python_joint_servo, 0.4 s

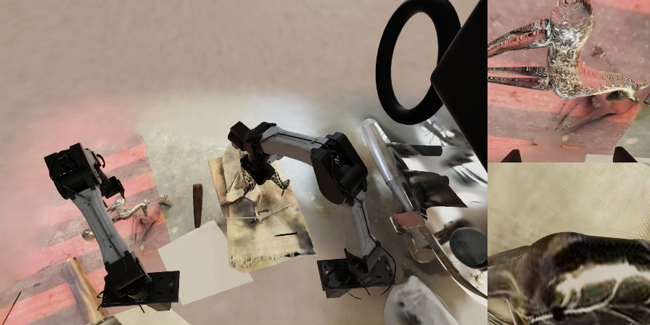R joints 41 121 92 -58 5 96, 323 -51 339, 10 -3 -99, -82 -57 -7, 49. L joints 28 153 102 -46 1 -4, 373 510 145, -11 -7 -99, 53 -85 0, 67. Camera -189 27 1196, 56 -3 -83, -7 -100 0
right.servo_j([0.713, 2.111, 1.610, -1.008, 0.093, 1.674])
right.gripper.move(0.049)
left.servo_j([0.497, 2.676, 1.779, -0.809, 0.009, -0.067])
left.gripper.move(0.067)

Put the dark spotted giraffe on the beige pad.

right.servo_j([0.719, 2.120, 1.591, -0.986, 0.118, 1.681])
right.gripper.move(0.010)
left.gripper.move(0.068)
